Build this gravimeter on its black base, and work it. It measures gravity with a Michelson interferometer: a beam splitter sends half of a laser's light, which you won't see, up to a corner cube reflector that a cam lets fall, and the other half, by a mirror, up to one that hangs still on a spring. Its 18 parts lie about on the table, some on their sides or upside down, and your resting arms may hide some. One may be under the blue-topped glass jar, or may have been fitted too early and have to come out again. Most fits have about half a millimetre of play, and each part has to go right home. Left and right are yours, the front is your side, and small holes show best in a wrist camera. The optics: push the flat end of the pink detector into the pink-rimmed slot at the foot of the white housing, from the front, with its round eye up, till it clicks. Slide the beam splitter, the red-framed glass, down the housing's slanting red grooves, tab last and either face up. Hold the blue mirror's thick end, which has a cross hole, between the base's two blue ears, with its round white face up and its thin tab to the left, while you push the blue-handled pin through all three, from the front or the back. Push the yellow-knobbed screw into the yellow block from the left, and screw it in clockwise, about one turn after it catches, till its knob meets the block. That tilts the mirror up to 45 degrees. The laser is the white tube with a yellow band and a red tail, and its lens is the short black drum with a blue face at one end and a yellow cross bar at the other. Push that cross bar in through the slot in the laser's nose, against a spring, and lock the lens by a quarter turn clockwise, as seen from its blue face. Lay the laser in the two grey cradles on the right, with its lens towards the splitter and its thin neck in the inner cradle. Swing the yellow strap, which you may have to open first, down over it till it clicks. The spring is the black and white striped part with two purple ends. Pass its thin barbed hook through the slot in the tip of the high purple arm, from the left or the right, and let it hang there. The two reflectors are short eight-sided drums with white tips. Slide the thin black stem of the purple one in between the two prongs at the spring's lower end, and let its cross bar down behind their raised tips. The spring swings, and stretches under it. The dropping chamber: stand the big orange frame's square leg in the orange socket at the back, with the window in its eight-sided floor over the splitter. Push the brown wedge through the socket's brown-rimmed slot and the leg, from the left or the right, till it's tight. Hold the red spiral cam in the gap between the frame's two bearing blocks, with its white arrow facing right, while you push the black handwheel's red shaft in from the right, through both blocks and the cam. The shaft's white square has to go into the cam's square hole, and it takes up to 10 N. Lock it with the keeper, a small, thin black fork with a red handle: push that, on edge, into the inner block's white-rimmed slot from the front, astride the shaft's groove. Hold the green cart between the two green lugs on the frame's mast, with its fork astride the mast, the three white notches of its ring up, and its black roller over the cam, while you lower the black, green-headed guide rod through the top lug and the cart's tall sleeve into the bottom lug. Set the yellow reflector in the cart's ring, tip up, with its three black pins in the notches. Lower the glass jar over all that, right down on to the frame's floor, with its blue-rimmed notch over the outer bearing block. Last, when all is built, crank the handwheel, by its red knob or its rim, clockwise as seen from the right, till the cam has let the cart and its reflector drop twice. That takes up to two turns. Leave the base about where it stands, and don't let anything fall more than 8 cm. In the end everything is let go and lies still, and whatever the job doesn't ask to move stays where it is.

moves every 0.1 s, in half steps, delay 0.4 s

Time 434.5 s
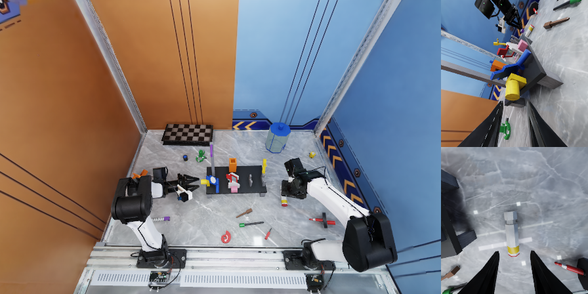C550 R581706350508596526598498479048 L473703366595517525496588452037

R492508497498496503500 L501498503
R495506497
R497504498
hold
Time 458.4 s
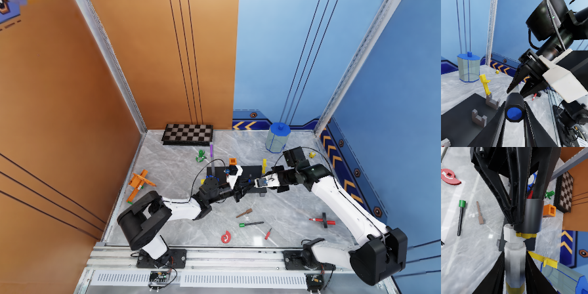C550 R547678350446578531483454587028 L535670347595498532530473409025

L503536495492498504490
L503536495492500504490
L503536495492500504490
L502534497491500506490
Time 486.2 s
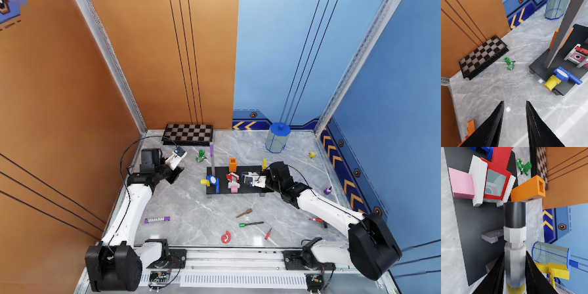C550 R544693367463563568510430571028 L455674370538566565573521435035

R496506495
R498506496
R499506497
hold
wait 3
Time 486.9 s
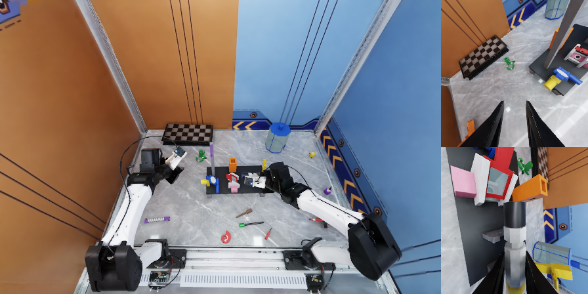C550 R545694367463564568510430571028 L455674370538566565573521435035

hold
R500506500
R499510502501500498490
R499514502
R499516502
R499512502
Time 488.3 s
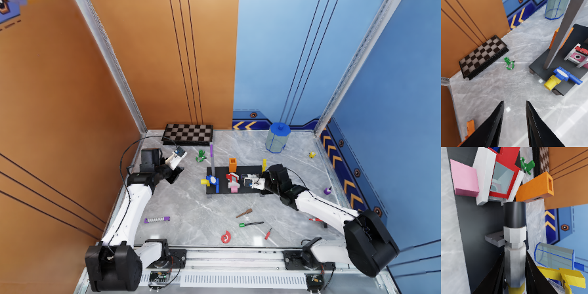C550 R544697367463563568510430570028 L455674370538566565573521435035

R490494501
R493492500500500493490
R494488501499500487490
R497486501500500483490
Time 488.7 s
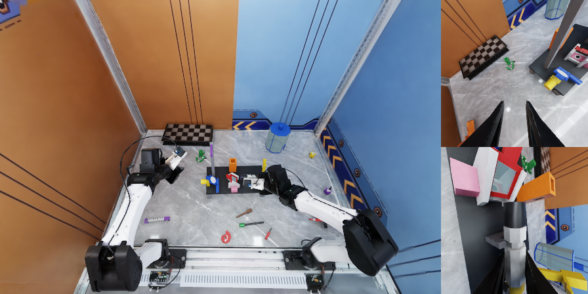C550 R544697367464563569509429570028 L455674370538566565573521435035

R500488500499500480490
R500488500500500483490
R502488501498500484490
R502492501498500489490
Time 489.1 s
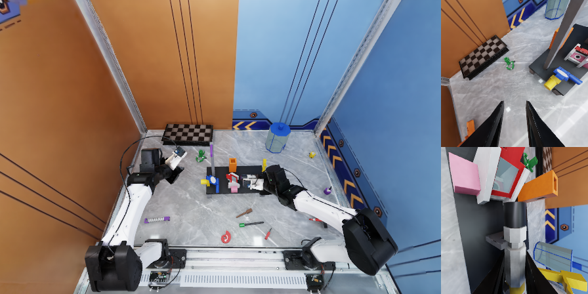C550 R544698367467564569506429570028 L455674370538566565573521435035

R502494501498500492490
R503500502
R505504503
R505508503
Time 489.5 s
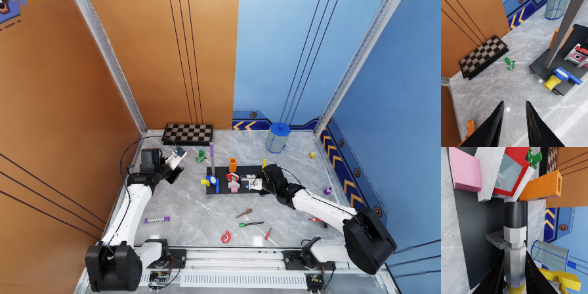C550 R544697367471567569501428570028 L455674370538566565573521435035

R503510502498502499490
R503512502
R505512503
R505512503
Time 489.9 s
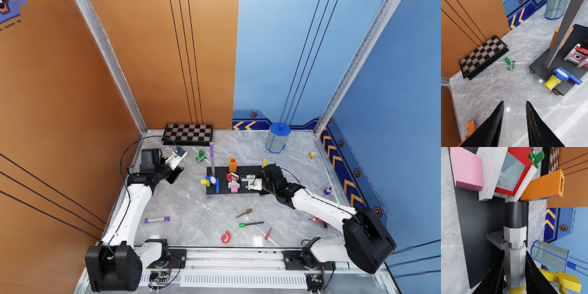C550 R544697367472567568499429570028 L455674370538566565573521435035

R505514503
R505510503
R505508503
R505508503
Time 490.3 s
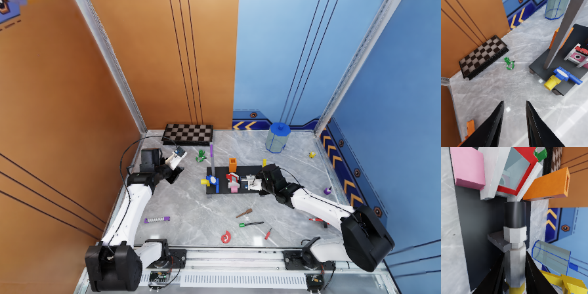C550 R544699367472568568499429571028 L455674370538566565573521435035

R505508503
R505508503
R505508503
R505508503
R505508503
R505508503503502499514
R505508503503502499509
R505508503503502499507
R506510499
R507512497
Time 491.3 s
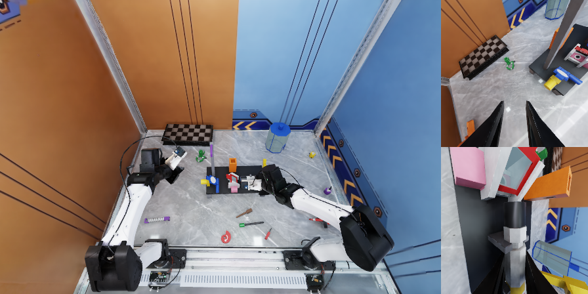C550 R544699367472568568499429571028 L455674370538566565573521435035

R507510497
R504504498
R503502499
hold
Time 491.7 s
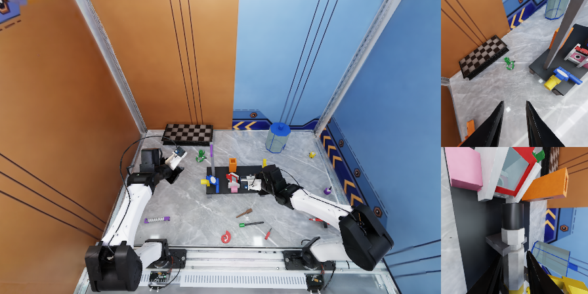C550 R543699368472567569500428569036 L455674370538566565573521435035

R506488484
R509476472
R514476447489496498500
R516476426481494497500
R525496401453492490500
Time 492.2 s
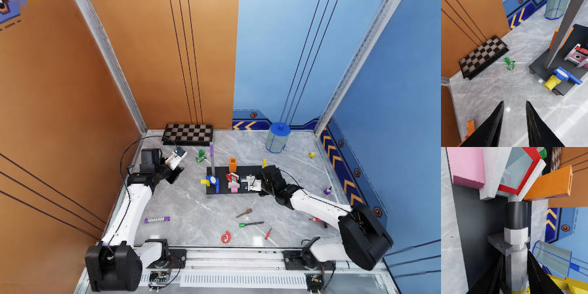C550 R544700367472567569500428570036 L455674370538566565573521435035

R532512381431492485500
R537476399423498482471
R543440418426504481471
R546408464437512479486
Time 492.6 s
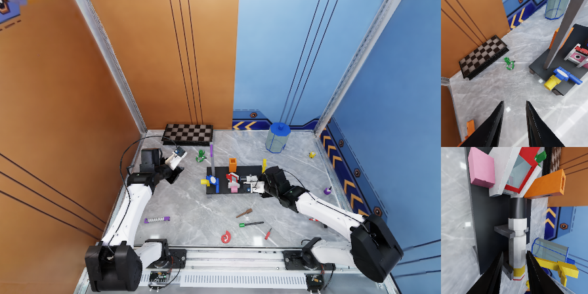C550 R546697361473570566498431572036 L455674370538566565573521435035

R552402494444518476500
R547416534452518475500
R540430563459516475500
R529466582467512478505
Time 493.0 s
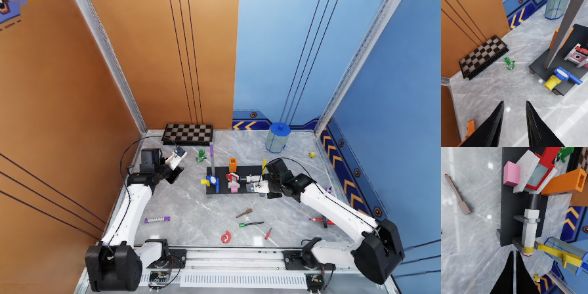C550 R550688354479587545492452588003 L455674370538566565573521435035

R519492593473508479505
R512518578480504484500
R505528568483502489500
R507520529487500491500
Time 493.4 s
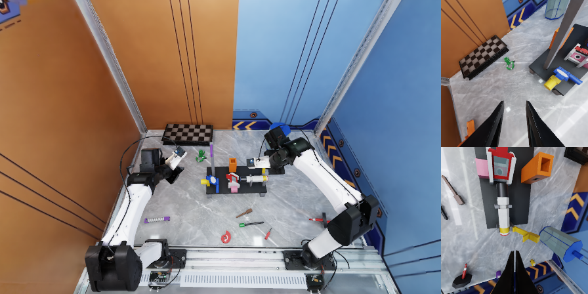C550 R553672368491594533498467594002 L455674370538566565573521435035

R509504501489500495500
R512494482491500496500
R511490481494500498500
R510490485
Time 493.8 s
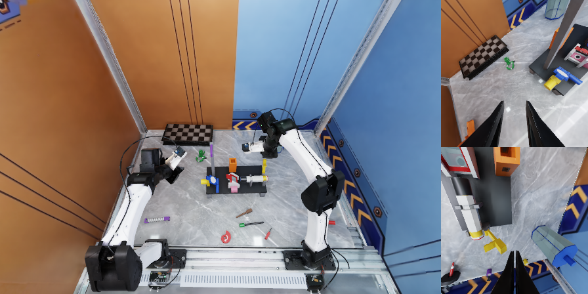C550 R552675387498596528499472596003 L455674370538566565573521435035

R510492485
R509490487
R504492491
R502492494
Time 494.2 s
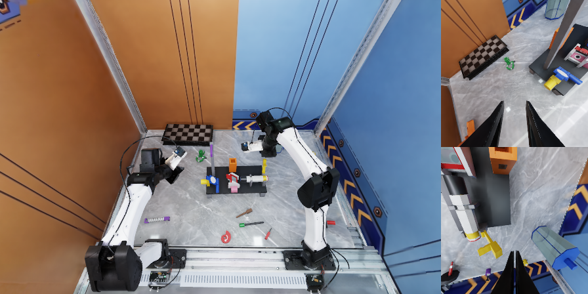C550 R553676387499597526499474597003 L455674370538566565573521435035

R499494497
R498494499
R498494499
R498494499
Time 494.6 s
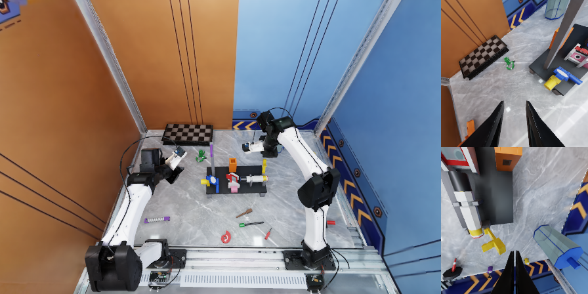C550 R554676386500597523499477597003 L455674370538566565573521435035

R498494499
R498494499
R498494499
R500496500
R499498502
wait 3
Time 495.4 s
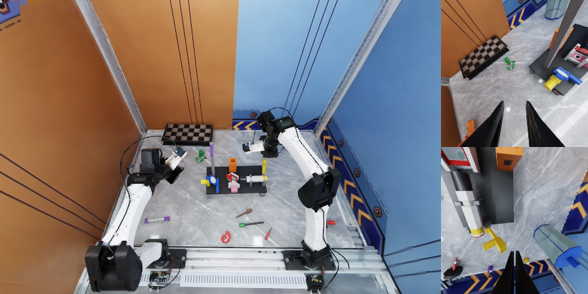C550 R554675385500597524499476597003 L455674370538566565573521435035

R498510503
R498518506
R498526506
R499532504
R499530504
R500526507
R500524507
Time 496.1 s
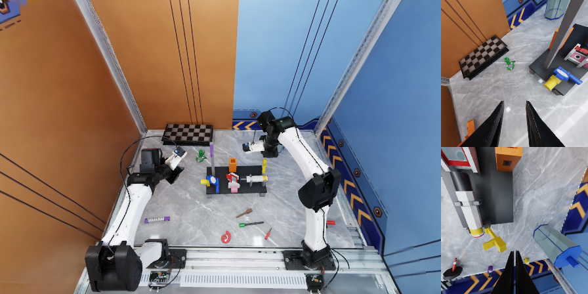C550 R554676386500597524499476597003 L455674370538566565573521435035

R500526507500500500500
R498528506
R498528506
R499530504
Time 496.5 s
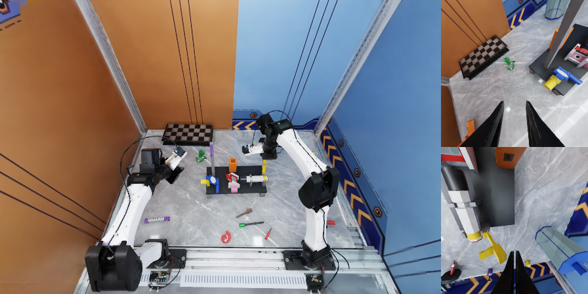C550 R554680386500597523499477597003 L455674370538566564573521435035

R498520496
R496508488499498502500
R495500482
R496494478
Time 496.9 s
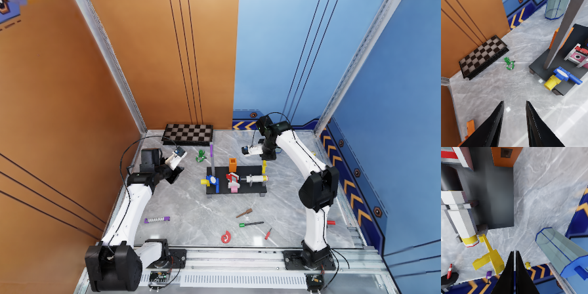C550 R554683387500597523499477597003 L455674370538566564573521435035

R495492475
R496496473
R497498472
R494500469
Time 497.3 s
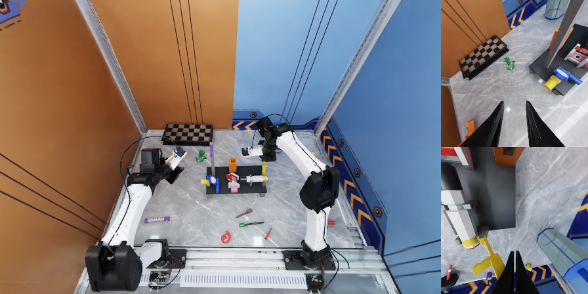C550 R554684386500597523499477597003 L455674370538566564573521435035

R493500471
R492504468494500498500
R495506465494500498500
R495508461492500497500
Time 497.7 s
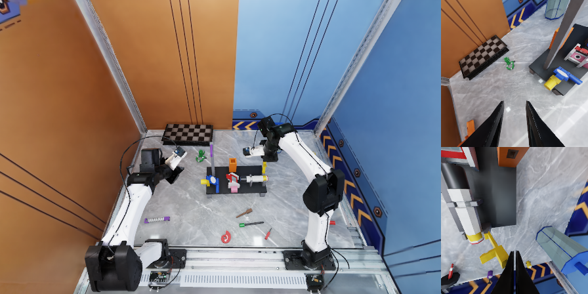C550 R555681384499597525499475597003 L455674370538566564573521435035

R496508459492500497500
R495508461492502497500
R498510460492502497500
R498512460492502497500
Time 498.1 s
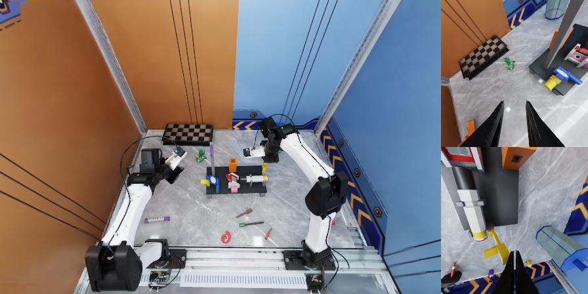C550 R555680382498597526498474597003 L455674370538566564573521435035

R499512458492502497500
R498512460494502498500
R497512464495502497500
R496514466
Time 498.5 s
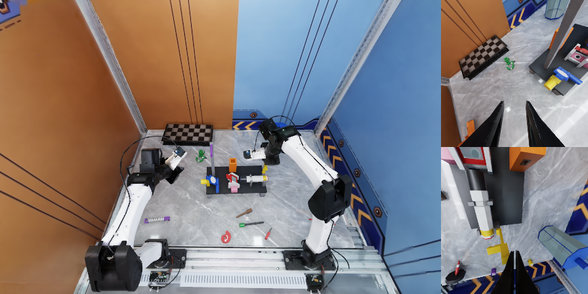C550 R554679378498597526498474597003 L455674370538566564573521435035

R497516469
R498516467
R498516470
R498514477
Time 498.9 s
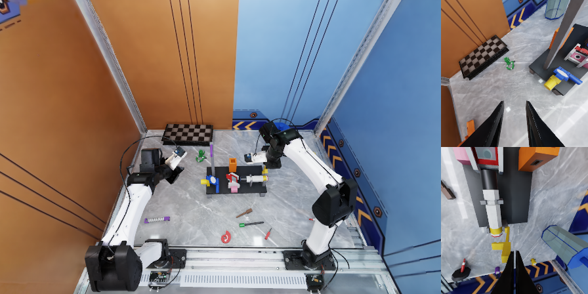C550 R555678373498597524498476597003 L455674370538566564573521435035

R498516477
R498518477
R499520473
R499520473
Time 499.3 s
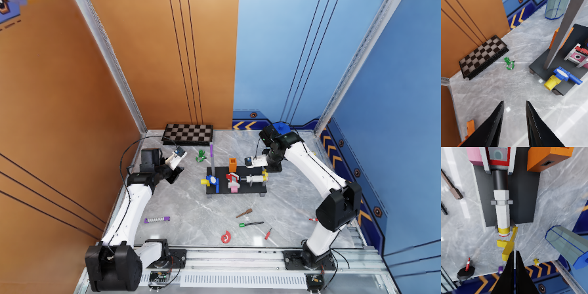C550 R555679368498597523497477597003 L455674370538566564573521435035

R499518480
R500520483
R500524483
R500528478
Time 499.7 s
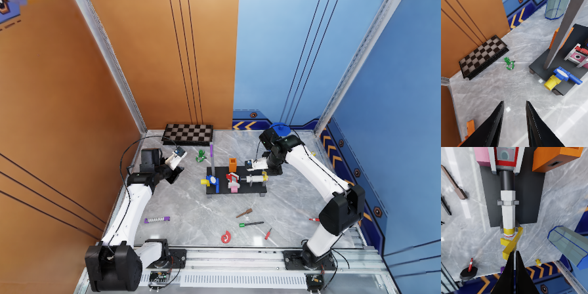C550 R554680365498597523497477597003 L455674370538566564573521435035

R500526476
R500522483
R500522486
R500526486
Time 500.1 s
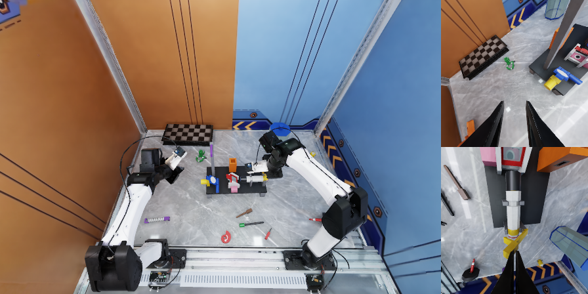C550 R554682363498597523497477597003 L455674370538566564573521435035

R500532483
R500532483
R501526488
R499526490
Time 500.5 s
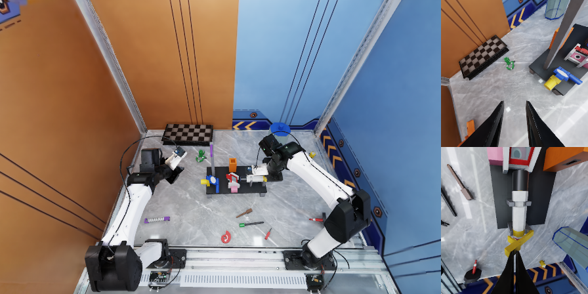C550 R554684360498597523497477597003 L455674370538566564573521435035

R499528490
R499528490
R501528488
R501526488
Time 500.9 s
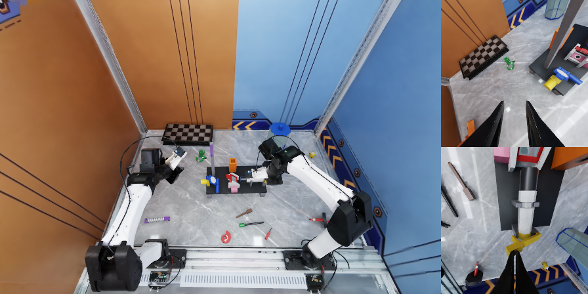C550 R554687358498597523497477597003 L455674370538566564573521435035

R499524490
R499524490
R501524488
R502522489
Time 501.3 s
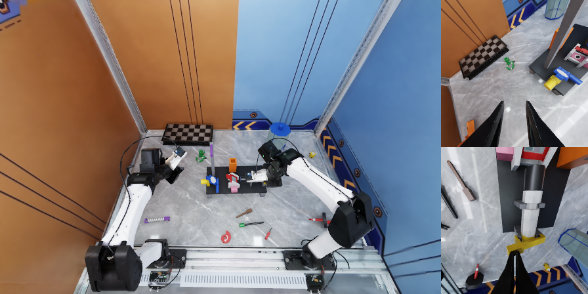C550 R554689357498597523497477597003 L455674370538566564573521435035

R501522491
R501524491
R501524491
R501522491
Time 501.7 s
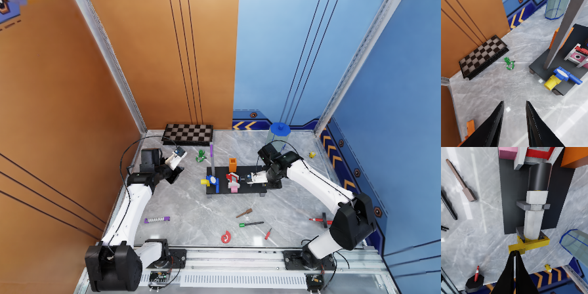C550 R554691356498597523498477597003 L455674370538566564573521435035

R502518494
R502516494
R502516494
R502516494
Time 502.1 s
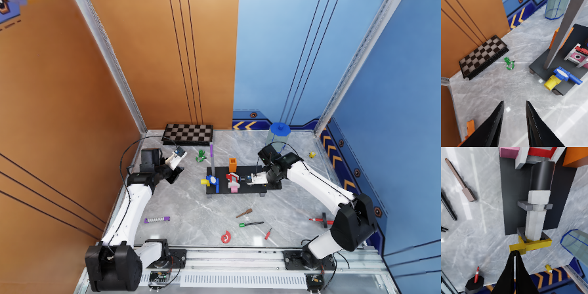C550 R554692355498597524498476597003 L455674370538566564573521435035

R501516496
R502516494
R502516494
R501516496
R501516496
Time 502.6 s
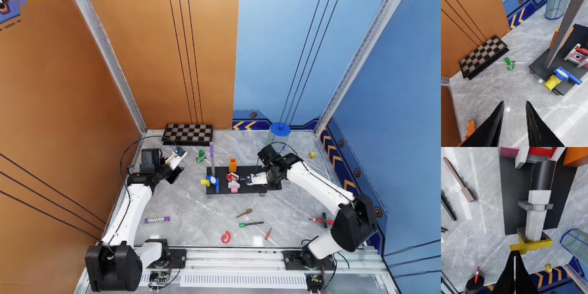C550 R554692355499597524498475597003 L455674370538566564573521435035

R501516496494500498500
R500498493494500498500
R501480491494500498500
R501462491
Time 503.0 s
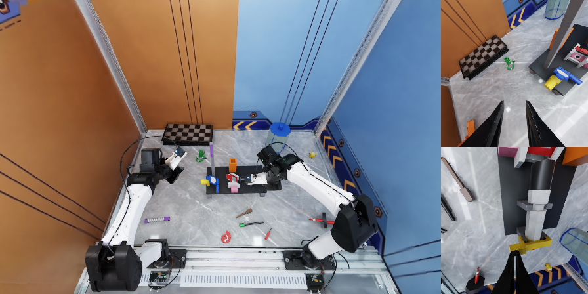C550 R554692355499597525499475597003 L455674370538566564573521435035

R500446493
R498438496
R500438493
R501458491
R501476491
R501490491
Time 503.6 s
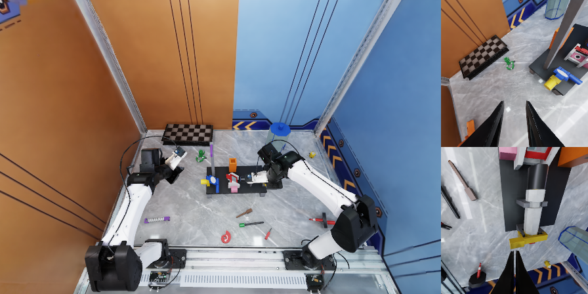C550 R554687355499597525499475597003 L455674370538566564573521435035

R499492494
R497492501
R496492502
R496496502
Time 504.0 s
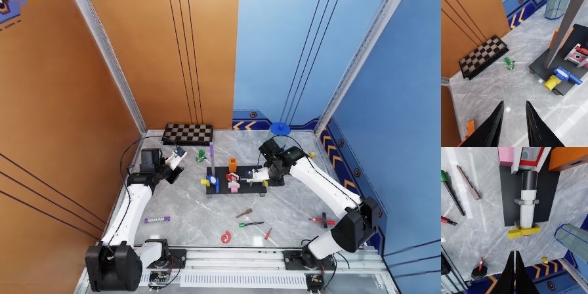C550 R555682354499597524499476597003 L455674370538566564573521435034

hold
hold
hold
hold
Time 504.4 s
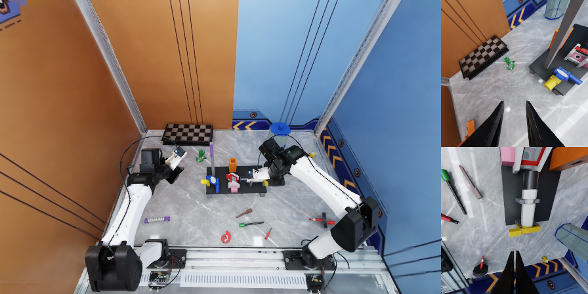C550 R555681354500597524499476597003 L455674370538566564573521435034

hold
L482500509500470493500
L462500518501442484500
L446508516502420479500
L437508511506410477500
L433510506511406476500
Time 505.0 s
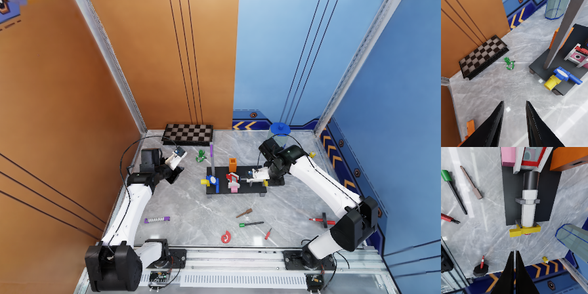C550 R554681354500597523499477597003 L455674370538566565574521436034

L427514504514402476500
L425514500518400476500
L422510498520400477500
L421506492525400481500
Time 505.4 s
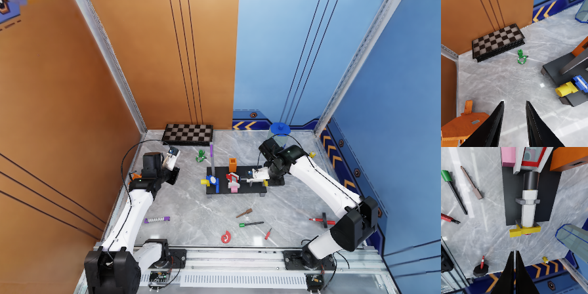C550 R554681354500597523499477597003 L448678371518567572592514464034

L418502486530398481500
L421502478534400485500
L420502472536400486500
L421500466538402490500
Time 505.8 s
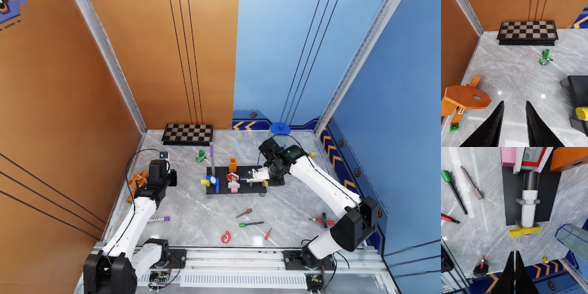C550 R554681354500597523499477597003 L439684369490565576600505508034

L424502463539402492500
L434502462538410497500
L442504461534418499500
L457504471527436503500
